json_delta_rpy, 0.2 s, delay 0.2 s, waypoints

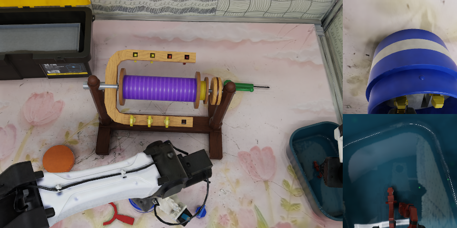R 221 -447 59, 39 -1 -92, -5 -100 -1, 30. L 178 18 63, 18 21 -96, -74 67 1, 6. Camera -3 -11 843, 43 -4 -90, -1 -100 4

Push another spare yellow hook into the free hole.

{"right": {"position": {"x": 0.3, "y": 20.0, "z": 60.0}, "rotation": {"roll": 6.5, "pitch": -0.6, "yaw": 1.9}, "grip": 0.35}, "left": {"position": {"x": 0.0, "y": 0.0, "z": 50.0}, "rotation": {"roll": -0.1, "pitch": 0.1, "yaw": 0.6}, "grip": 0.00}}
